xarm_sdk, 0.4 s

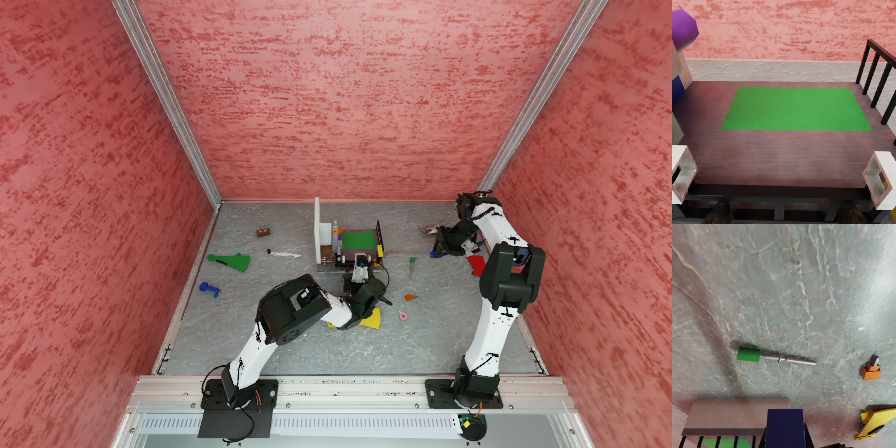R 399 -299 111, 0 34 -94, -100 -2 0, 16. L 372 -24 75, 97 4 -23, 4 -100 -3, 58. Camera -126 56 892, 64 -1 -77, 0 -100 1
right.set_servo_cartesian([399.0, -299.1, 110.8, -179.7, 20.0, -88.5])
right.set_gripper_position(143)
left.set_servo_cartesian([371.6, -24.0, 74.6, -171.4, -76.6, -6.4])
left.set_gripper_position(523)

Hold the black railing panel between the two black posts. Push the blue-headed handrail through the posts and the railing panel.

right.set_servo_cartesian([399.1, -299.1, 110.7, -179.7, 20.0, -88.5])
right.set_gripper_position(0)
left.set_servo_cartesian([381.0, -30.6, 82.2, -181.8, -77.9, 3.6])
left.set_gripper_position(158)
